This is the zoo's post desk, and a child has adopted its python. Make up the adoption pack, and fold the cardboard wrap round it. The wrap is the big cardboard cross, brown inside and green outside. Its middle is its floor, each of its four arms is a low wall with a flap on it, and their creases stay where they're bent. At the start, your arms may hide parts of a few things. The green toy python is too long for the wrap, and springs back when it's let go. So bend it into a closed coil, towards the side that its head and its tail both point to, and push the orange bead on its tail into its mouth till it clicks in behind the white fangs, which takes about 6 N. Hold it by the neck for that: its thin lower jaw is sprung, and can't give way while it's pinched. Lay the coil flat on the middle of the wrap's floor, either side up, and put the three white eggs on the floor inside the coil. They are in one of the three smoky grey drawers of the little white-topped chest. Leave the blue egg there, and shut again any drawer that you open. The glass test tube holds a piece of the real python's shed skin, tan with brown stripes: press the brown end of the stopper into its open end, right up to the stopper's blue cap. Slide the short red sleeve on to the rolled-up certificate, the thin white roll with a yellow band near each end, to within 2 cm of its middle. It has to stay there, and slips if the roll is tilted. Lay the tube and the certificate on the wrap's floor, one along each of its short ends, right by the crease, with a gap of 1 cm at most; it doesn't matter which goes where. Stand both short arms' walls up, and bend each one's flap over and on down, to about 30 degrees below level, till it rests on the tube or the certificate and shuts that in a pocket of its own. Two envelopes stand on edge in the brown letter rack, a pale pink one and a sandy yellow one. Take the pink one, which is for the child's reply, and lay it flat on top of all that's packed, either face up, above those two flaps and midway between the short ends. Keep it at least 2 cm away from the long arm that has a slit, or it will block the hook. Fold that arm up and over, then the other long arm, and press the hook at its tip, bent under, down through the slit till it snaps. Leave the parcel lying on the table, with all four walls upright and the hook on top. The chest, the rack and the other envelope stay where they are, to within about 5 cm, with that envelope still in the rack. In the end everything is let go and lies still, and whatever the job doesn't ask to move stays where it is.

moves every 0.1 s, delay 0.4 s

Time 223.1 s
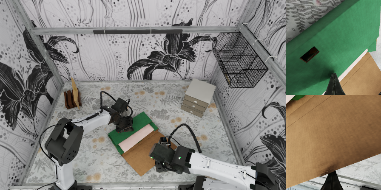C551 R523709308482595524598515513000 L487717358550586505586449510000

L499501499
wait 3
R503501496503500502500 L498488500
R506502492505500504500 L497475501
R506502494511500508500 L485470515495501498500
R502500500516501512500 L476467531492503495500
R499500505520503514500 L465475546490504491500
R497499508521504515500 L458489543486507491500
R495497510522505516500 L466505527485509491500
R495495512522505518500 L477511517486510490500
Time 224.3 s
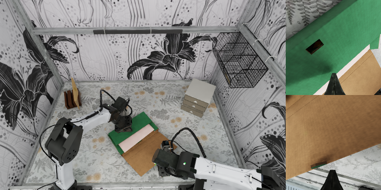C551 R526712304477593528597519517000 L484713361549587499586451514000

R495494512522506518500 L497511500491509491500
R496493512522506518500 L512509493497507492500
R489487519517506515500 L520503489501505493500
R485484526512507511500 L522502491503503494500
